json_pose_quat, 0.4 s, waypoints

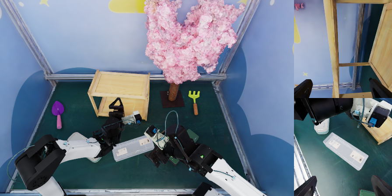R 182 -94 203, 42 62 -67, 83 -56 0, 91. L 395 67 197, 100 -3 -6, -6 -1 -100, 92. Camera -112 -62 890, 63 -1 -78, -1 -100 1
{"right": {"position": [0.182, -0.094, 0.203], "rotation": [0.192, -0.807, -0.427, -0.359], "gripper": 0.091}, "left": {"position": [0.395, 0.067, 0.197], "rotation": [0.474, -0.510, 0.518, -0.496], "gripper": 0.092}}

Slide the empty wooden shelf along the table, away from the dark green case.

{"right": {"rotation": [0.192, -0.808, -0.427, -0.358], "gripper": 0.092}, "left": {"position": [0.404, 0.078, 0.205], "rotation": [0.511, -0.508, 0.489, -0.491]}}
